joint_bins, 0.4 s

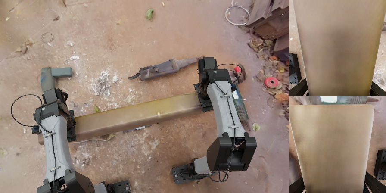R joints -14 96 81 -75 14 77, 283 -310 150, -6 -23 -97, -100 1 6, 81. L joints 11 97 81 -75 -15 -79, 288 299 148, -6 25 -97, 100 0 -6, 79. Camera 99 10 949, 31 -7 -95, -23 -97 0

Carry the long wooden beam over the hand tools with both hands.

117 88 85 133 128 117 111 137 87 84 132 128 137 105
